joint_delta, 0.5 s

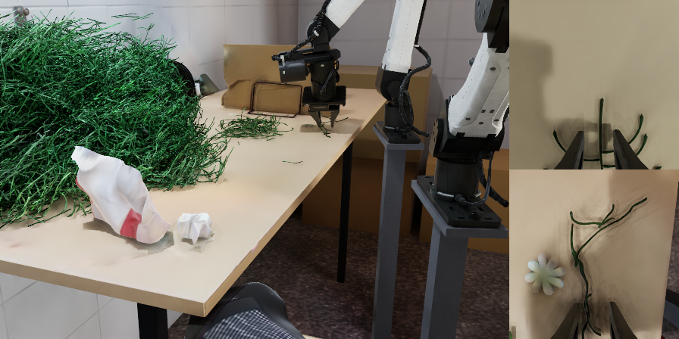R joints 1 82 33 -49 28 101, 161 -305 72, -11 -47 -88, -99 14 5, 28. L joints 84 139 102 -39 11 36, 81 736 19, 21 22 -95, 74 -68 0, 27. Camera 247 984 337, 7 -95 -29, -100 -7 0

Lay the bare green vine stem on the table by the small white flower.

R550435625307492550501 L505440556379501504501
